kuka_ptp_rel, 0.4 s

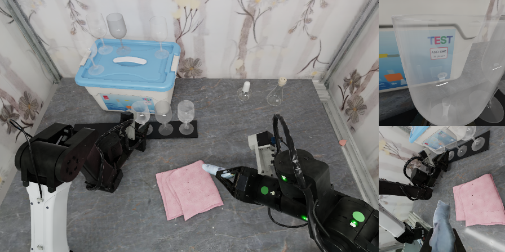R joints 43 50 40 -21 -10 54, 207 -73 218, 50 70 -51, 15 -65 -75, 21. L joints -13 131 42 81 9 0, 478 177 42, 92 -35 -14, -36 -93 1, 32. Camera -6 -2 712, 58 2 -81, 2 -100 -1

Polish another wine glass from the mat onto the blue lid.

R: GRIP(0.0)
L: PTP_REL {A1 0.00, A2 -0.06, A3 0.03, A4 -0.09, A5 -0.01, A6 0.00}
L: GRIP(32.5)
